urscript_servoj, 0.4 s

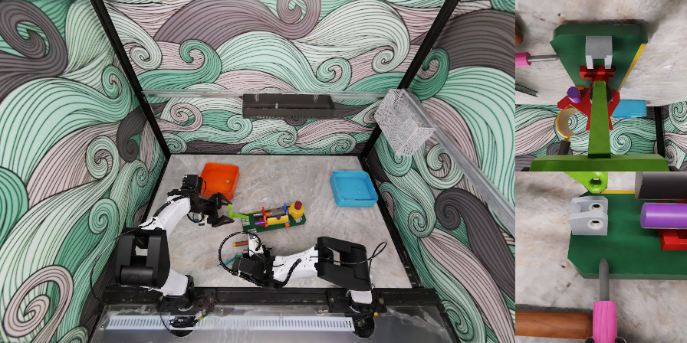R joints 81 114 57 -5 50 54, 195 69 32, 81 18 -55, 22 -98 1, 13. L joints -2 86 55 -42 49 -112, 287 163 133, 16 -76 -63, 98 20 0, 77. Camera -135 54 887, 65 0 -76, 1 -100 1
servoj([1.4081, 1.9948, 1.0034, -0.0789, 0.8693, 0.9439]) # right
rq_move(219) # right
servoj([-0.0379, 1.4992, 0.9518, -0.7352, 0.8536, -1.9613]) # left
rq_move(48) # left

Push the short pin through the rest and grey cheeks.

servoj([1.4036, 2.0357, 1.0382, -0.0399, 0.9108, 0.9256]) # right
rq_move(255) # right
rq_move(158) # left
